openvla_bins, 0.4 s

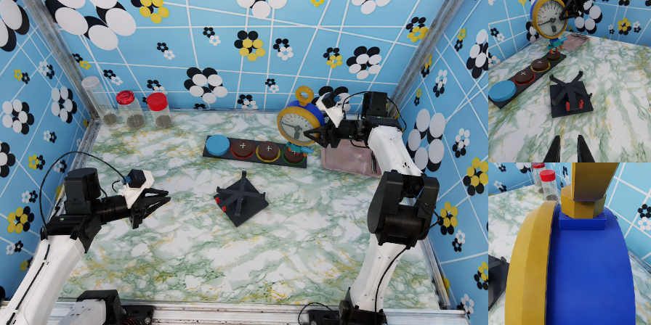R 206 -107 909, -78 -13 61, 51 -68 52, 58. L -200 86 750, 84 -16 51, 44 74 -50, 15. Camera 884, 1 -56 -83

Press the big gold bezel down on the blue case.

128 127 128 129 128 128 47 128 128 128 128 128 128 42
